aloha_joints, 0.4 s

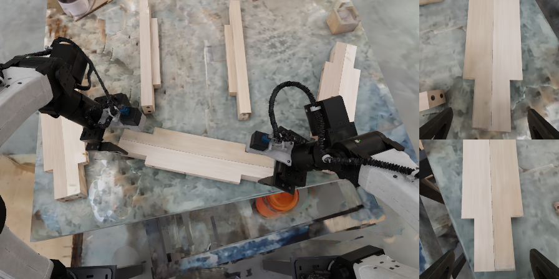R joints 16 77 43 -36 -29 -54, 241 -146 85, 15 56 -82, 97 -26 0, 84. L joints -7 109 78 -62 35 98, 320 167 90, -11 -57 -81, -97 22 -3, 85. Camera 56 6 723, 36 -4 -93, -4 -100 3
[-0.114, 1.897, 1.359, -1.090, 0.614, 1.711, 0.91, 0.275, 1.348, 0.750, -0.621, -0.514, -0.942, 0.90]

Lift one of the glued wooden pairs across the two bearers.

[-0.115, 1.914, 1.361, -1.124, 0.645, 1.731, 0.90, 0.279, 1.351, 0.744, -0.615, -0.545, -0.946, 0.89]
